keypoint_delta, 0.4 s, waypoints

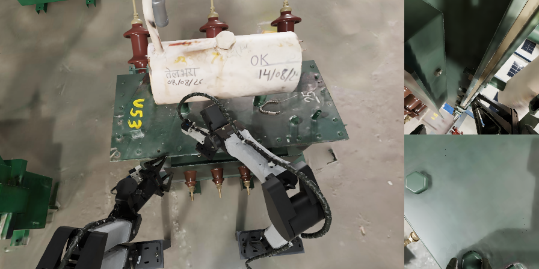R -15 789 279, -40 90 15, 51 9 86, 20. L -134 785 205, 52 35 78, -21 -83 52, 76. Camera 803, -1 92 38, 100 1 0

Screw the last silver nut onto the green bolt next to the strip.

R500500503503500507494499492 L500500500501504498499497502
